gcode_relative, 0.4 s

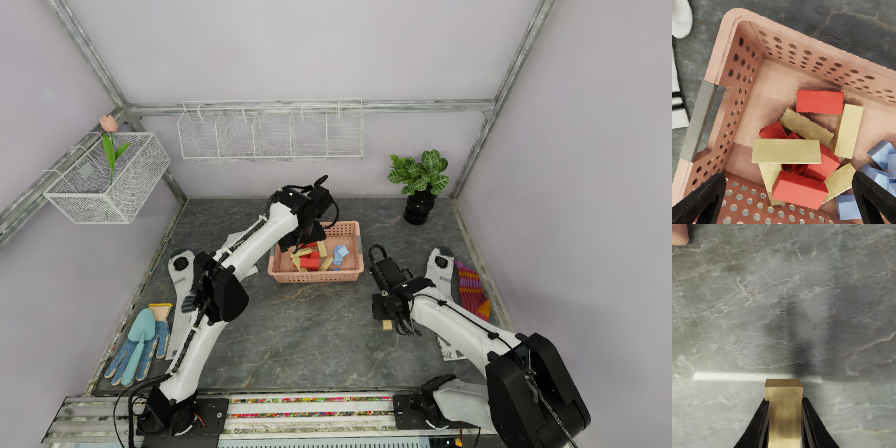R 238 -211 46, 26 1 -97, 0 -100 -1, 24. L 436 46 116, 30 17 -94, 37 -93 -5, 94. Camera -50 -63 790, 64 -1 -77, -2 -100 0

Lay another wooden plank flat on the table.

T1 G91 G1 X0.0 Y0.0 Z0.0 A0.0 B0.0 C0.0 S0.0
T2 G91 G1 X0.1 Y0.1 Z-0.3
